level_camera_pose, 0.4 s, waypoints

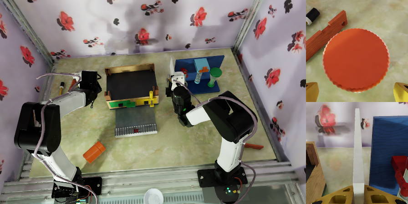R 87 711 564, -10 13 99, 99 0 10, 5. L -354 756 547, -43 64 64, 83 1 55, 73. Camera 841, -2 85 52, 100 2 0
R522678391490513599599500510005 L411689387457564564583501555073

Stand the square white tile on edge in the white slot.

R522680390489512599599499511000 L411689387457564564583501555074
